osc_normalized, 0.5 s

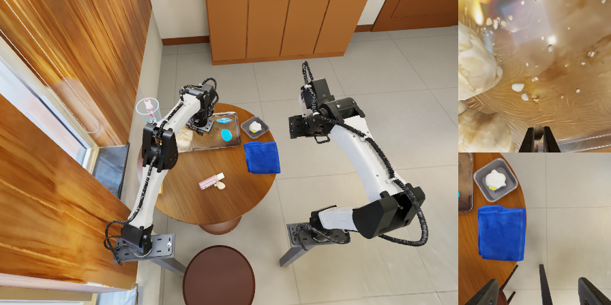R 284 -262 249, 47 0 -88, 0 -100 0, 69. L 455 99 48, 9 8 -99, -42 -90 -11, 8. Camera -193 2 900, 53 -2 -85, -7 -100 -3

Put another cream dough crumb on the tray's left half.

[0.000, 0.000, 0.000, 0.000, 0.000, 0.000, -0.48, -0.007, 0.001, -0.078, 0.009, 0.008, -0.002, 0.95]
